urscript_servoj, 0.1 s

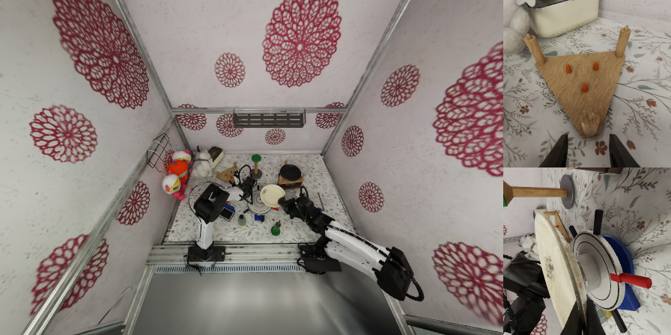R joints 39 49 24 -7 -2 90, 229 -114 141, 65 55 -53, -40 -34 -85, 4. L joints -34 115 61 2 -50 -43, 431 162 58, 76 41 -50, 46 -89 -2, 38. Camera -129 58 897, 64 0 -77, -1 -100 -1
servoj([0.6758, 0.8625, 0.4155, -0.1262, -0.0294, 1.5751]) # right
rq_move(244) # right
servoj([-0.5944, 2.0055, 1.0621, 0.0273, -0.8802, -0.7533]) # left
rq_move(150) # left

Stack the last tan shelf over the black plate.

rq_move(255) # right
servoj([-0.5414, 2.0624, 1.0791, 0.1390, -0.8324, -0.6808]) # left
rq_move(152) # left
